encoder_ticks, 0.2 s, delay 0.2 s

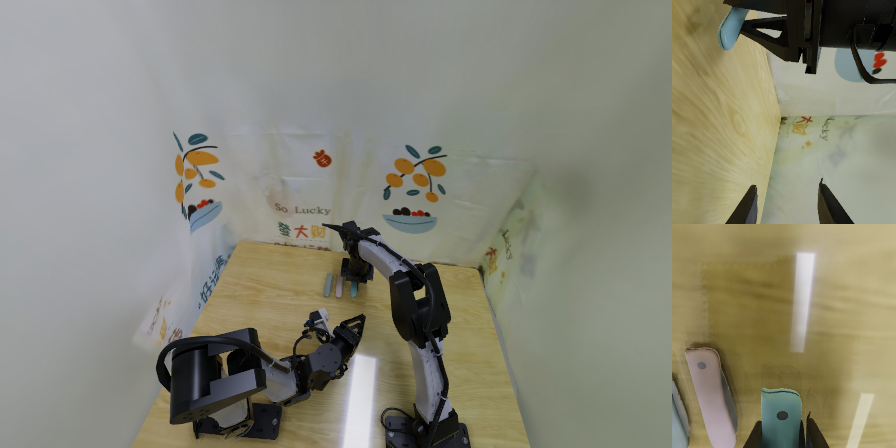R joints 26 127 100 -59 3 29, 399 -43 39, 9 0 -100, -5 -100 -1, 23. L joints -66 91 14 64 -31 -95, 226 -55 116, 82 -55 -18, 14 -12 98, 35. Camera -67 3 838, 67 4 -74, 8 -100 2
2340,3487,3184,1372,2076,2373,23,1301,3085,2209,2781,1700,966,35

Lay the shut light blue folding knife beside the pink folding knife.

2345,3509,3200,1383,2092,2370,12,1301,3085,2209,2781,1700,966,36
